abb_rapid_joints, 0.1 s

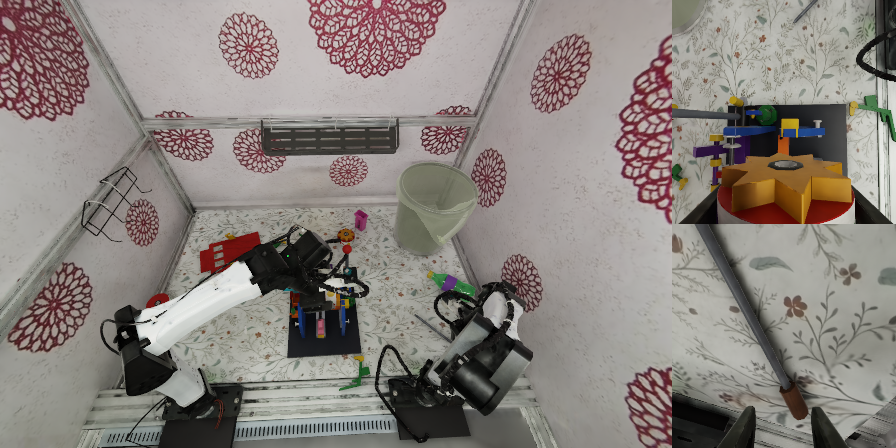R joints -47 77 43 -61 -3 -68, 131 -435 63, 1 7 -100, 35 -93 -6, 38. L joints -56 94 94 -60 9 33, 201 -45 244, 15 -49 -86, -99 -1 -16, 72. Camera -116 -46 884, 65 -3 -76, -4 -100 0
T_ROB_R: MoveAbsJ [-47.5,76.6,43.3,-60.7,-3.1,-67.6], vmax, fine, tool0;
T_ROB_R: g_MoveTo 38.1;
T_ROB_L: MoveAbsJ [-55.9,94.5,93.6,-59.6,9.3,32.8], vmax, fine, tool0;
T_ROB_L: g_MoveTo 71.5;

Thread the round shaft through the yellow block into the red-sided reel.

T_ROB_R: MoveAbsJ [-51.9,74.8,42.2,-60.2,-1.6,-85.8], vmax, fine, tool0;
T_ROB_R: g_MoveTo 38.8;
T_ROB_L: g_MoveTo 30.5;
